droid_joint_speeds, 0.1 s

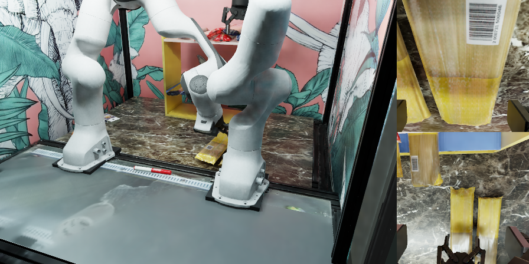R joints 26 -29 -6 -125 -2 99 -21, 392 -179 455, 4 3 -100, -7 -100 -4, 85. L joints -35 22 -39 -137 85 135 -2, 214 -162 69, 59 -7 -81, 13 99 0, 85. Camera -897 -459 598, 86 30 -41, 33 -94 0

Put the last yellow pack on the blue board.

[-0.01, -0.04, 0.00, -0.08, -0.01, 0.02, 0.01, 0.00, 0.01, 0.00, -0.01, 0.00, -0.01, 0.00, 0.01, 0.00]
